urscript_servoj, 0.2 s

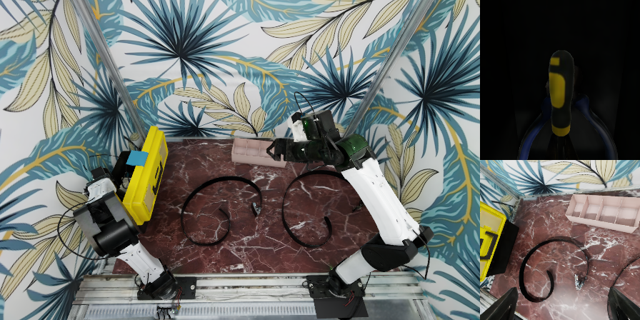R joints 31 92 117 -69 -4 26, 340 -85 366, 56 45 -70, 24 -89 -38, 88. L joints 38 105 72 -46 8 37, 308 513 48, 22 1 -98, -2 -100 -2, 5. Camera -103 68 891, 61 -3 -79, -1 -100 2
servoj([0.5369, 1.6024, 2.0477, -1.2007, -0.0732, 0.4579]) # right
rq_move(12) # right
servoj([0.6584, 1.8306, 1.2565, -0.7988, 0.1344, 0.6535]) # left
rq_move(240) # left

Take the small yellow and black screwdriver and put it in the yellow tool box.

rq_move(10) # right
servoj([0.6489, 1.8437, 1.2279, -0.8190, 0.1146, 0.6301]) # left
rq_move(158) # left
